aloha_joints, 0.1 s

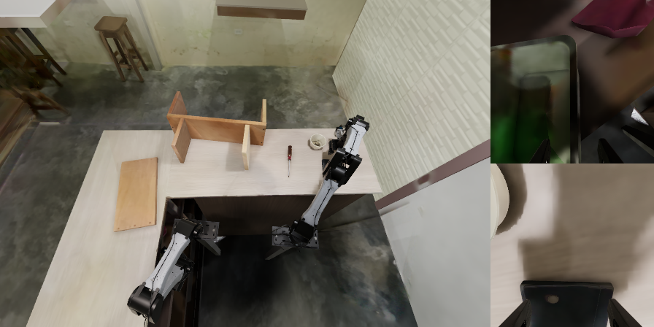R joints -27 144 135 -79 0 -27, 440 -456 386, 3 -1 -100, -1 -100 1, 65. L joints 163 168 36 45 43 107, -124 389 87, 17 66 -73, 85 -48 -23, 41. Camera -170 6 1317, 48 2 -88, 7 -100 2
[2.850, 2.935, 0.625, 0.779, 0.749, 1.859, 0.43, -0.472, 2.512, 2.362, -1.384, -0.001, -0.468, 0.69]

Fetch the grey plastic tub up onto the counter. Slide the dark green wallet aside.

[2.772, 3.006, 0.691, 0.814, 0.740, 1.807, 0.43, -0.466, 2.570, 2.373, -1.346, -0.005, -0.435, 0.69]
